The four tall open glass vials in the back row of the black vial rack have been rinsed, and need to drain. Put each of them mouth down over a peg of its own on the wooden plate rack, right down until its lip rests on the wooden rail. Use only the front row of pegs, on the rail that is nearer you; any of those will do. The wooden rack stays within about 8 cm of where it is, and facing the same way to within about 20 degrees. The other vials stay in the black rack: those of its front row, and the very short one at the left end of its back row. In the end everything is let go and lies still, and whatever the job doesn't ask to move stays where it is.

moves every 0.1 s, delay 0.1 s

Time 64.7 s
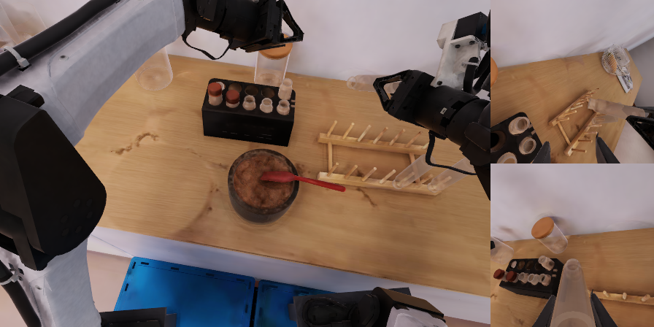C562 R559584328481553583594534499029 L520579351582550529557440444037

R513505475488503483500 L502538505520508520500
R513504473488502483500 L502537504520509520500
R513504471488501483500 L501537503519510520500
R512503469487500483500 L501537503518510521500
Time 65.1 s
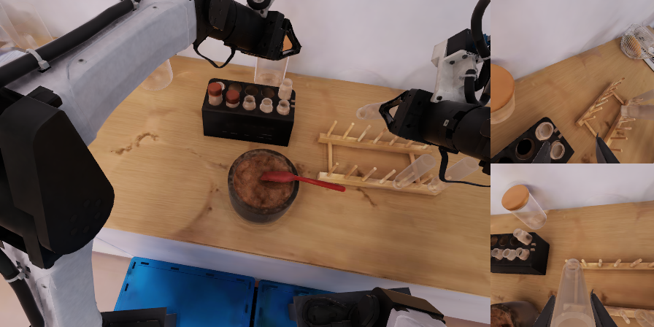C562 R562589317492571570598519492029 L520585353575557534560464428037

R512501468487499483500 L500537503518510521500
R510497480493499487500 L500532501512508516500
R509499483494498489500 L501532500510507515500
R507502481492498491500 L501532500508507514500
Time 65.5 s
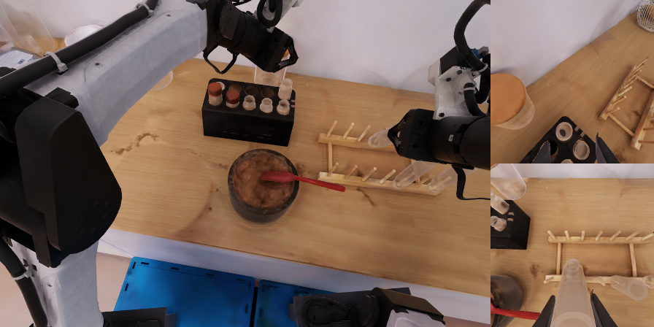C562 R564590309502580560600504491029 L520590355569562539557487419037

R505503482491498492500 L502532499507506512500
R505502491494498494500 L504533499504505509500
R504504497496499497500 L505532498501503507500
R503508499495499499500 L505531497499502506500
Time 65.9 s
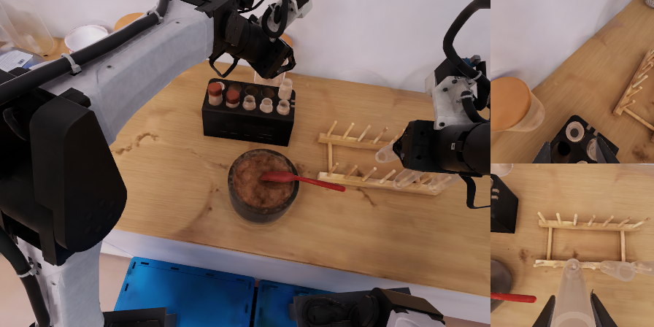C562 R566592304506585552600497493029 L520594356565564541554499416037

R502509499495500500500 L505530496498502505500
R501508499495500500500 L505528496498502504500
R501506499496500500500 L504527496498501503500
R501506501496500500500 L504527496497501503500
